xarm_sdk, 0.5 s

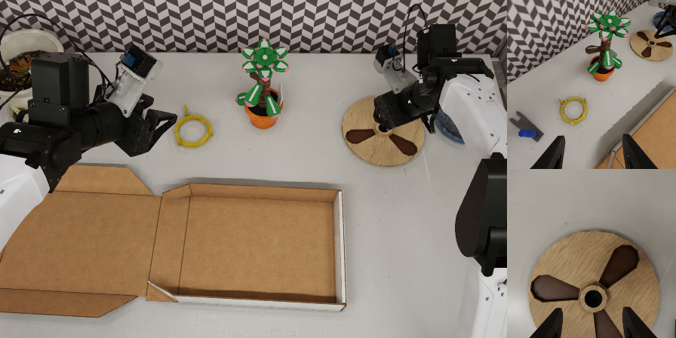R 533 -272 71, 37 18 -91, 43 -90 0, 52. L 424 153 229, 60 -54 -59, -67 -75 1, 52. Camera -1 -5 851, 46 1 -89, 1 -100 0
right.set_servo_cartesian([533.3, -272.1, 70.7, -179.8, -24.0, 25.4])
right.set_gripper_position(473)
left.set_servo_cartesian([423.7, 153.2, 229.1, 179.0, -54.0, -40.9])
left.set_gripper_position(472)

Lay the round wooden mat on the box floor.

right.set_servo_cartesian([533.4, -274.4, 37.7, -179.9, -24.1, 25.5])
right.set_gripper_position(474)
left.set_servo_cartesian([424.0, 153.1, 229.0, 179.0, -54.0, -40.9])
left.set_gripper_position(477)
